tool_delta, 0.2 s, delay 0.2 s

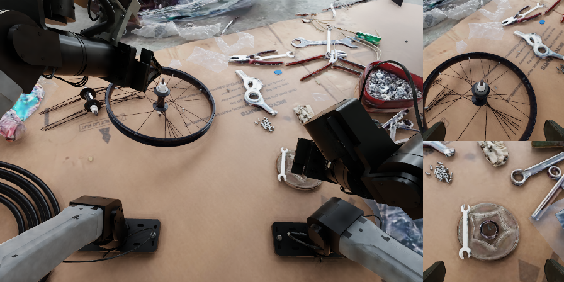R 232 415 216, 17 81 56, 97 -3 -25, 92. L -147 285 362, 33 65 69, 90 1 -44, 91. Camera 549, 0 85 53, 100 1 0

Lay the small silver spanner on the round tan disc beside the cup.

R500499499501500500501 L500500500500500500501
